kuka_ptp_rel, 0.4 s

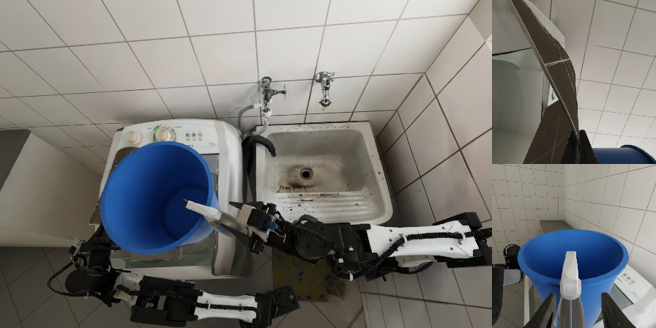R joints 72 91 91 0 24 -4, 214 225 726, 66 75 0, 75 -66 7, 45. L joints 62 136 96 49 76 -109, 402 641 493, 97 -24 4, 1 19 98, 4. Camera 68 187 1217, 45 -6 -89, -32 -94 -10

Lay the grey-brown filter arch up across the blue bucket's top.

R: PTP_REL {A1 -9.57, A2 -7.95, A3 -1.45, A4 -9.55, A5 -15.22, A6 0.12}
R: GRIP(46.3)
L: PTP_REL {A1 0.16, A2 -0.85, A3 3.07, A4 -4.14, A5 -0.14, A6 0.76}
L: GRIP(0.0)
